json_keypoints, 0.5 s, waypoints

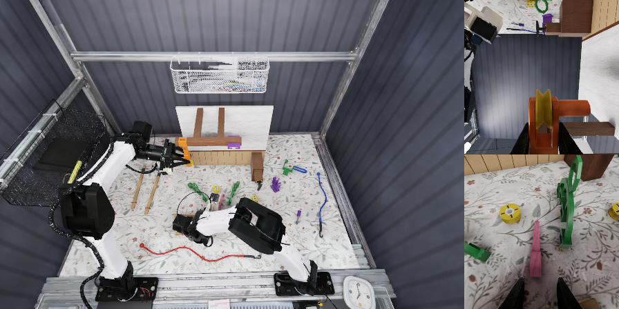R 278 0 26, 76 -30 -57, -36 -93 2, 31. L 373 100 267, -1 -96 -29, 100 -1 0, 25. Camera -131 -53 891, 64 -2 -77, -2 -100 0
{"right": {"points": [187.1, 36.9, 94.7, 287.4, 24.1, 25.3, 269.2, -23.4, 26.3]}, "left": {"points": [373.5, 215.4, 301.6, 395.1, 100.3, 267.2, 350.5, 100.6, 267.2]}}

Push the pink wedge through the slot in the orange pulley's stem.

{"right": {"points": [206.6, 31.0, 81.5, 308.0, 20.5, 13.3, 290.5, -27.0, 13.4]}, "left": {"points": [373.5, 215.5, 301.7, 382.9, 100.5, 267.2, 362.9, 100.6, 267.2]}}
